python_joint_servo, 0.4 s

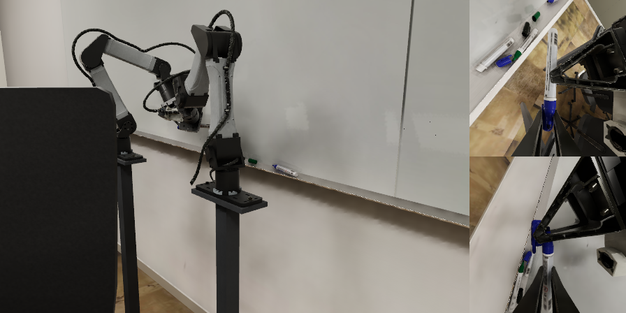R joints 75 94 46 20 26 -67, 184 100 128, 62 65 -44, 42 19 89, 13. L joints -16 65 43 -56 39 28, 164 155 121, -2 -65 -76, -74 -50 45, 17. Camera -624 -1083 330, 63 75 -22, 77 -64 0
right.servo_j([1.317, 1.646, 0.796, 0.342, 0.452, -1.163])
right.gripper.move(0.013)
left.servo_j([-0.275, 1.135, 0.753, -0.984, 0.680, 0.494])
left.gripper.move(0.017)

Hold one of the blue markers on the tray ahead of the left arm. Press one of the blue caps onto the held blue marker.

right.servo_j([1.320, 1.653, 0.790, 0.341, 0.456, -1.158])
right.gripper.move(0.000)
left.servo_j([-0.275, 1.120, 0.763, -0.977, 0.682, 0.493])
left.gripper.move(0.000)
